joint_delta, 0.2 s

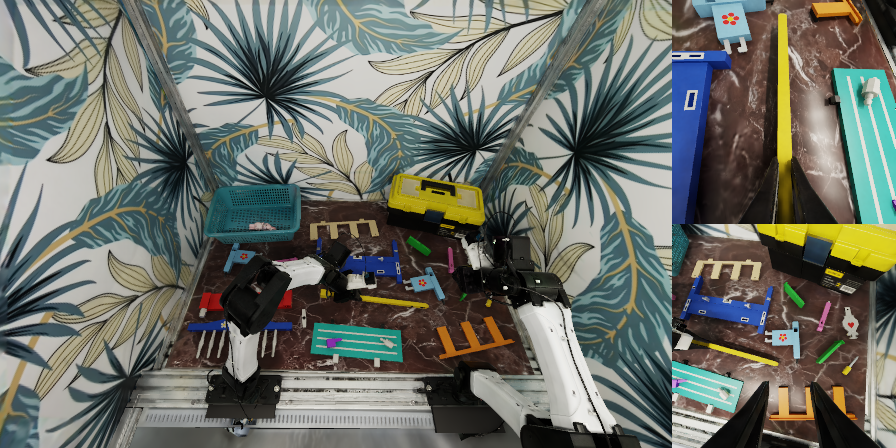R joints -3 56 64 -64 -7 -11, 246 -296 239, 55 9 -83, 17 -99 1, 46. L joints -38 111 65 -20 35 48, 266 -25 41, -10 -65 -75, -99 9 6, 13. Camera -114 68 893, 63 -1 -78, 0 -100 2

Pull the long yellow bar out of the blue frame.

R500500500500500500501 L485453438578484475487
